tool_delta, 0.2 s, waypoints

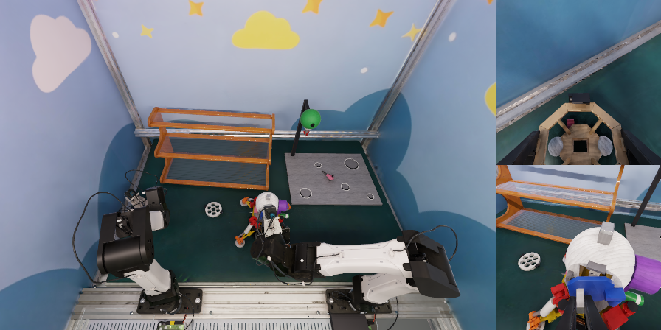R 72 698 345, -20 36 91, 97 -3 23, 6. L -407 833 442, -69 60 40, 52 3 85, 78. Camera 882, 2 77 64, 100 -2 0

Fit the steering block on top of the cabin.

R502503502493503507494 L500500500500500500484
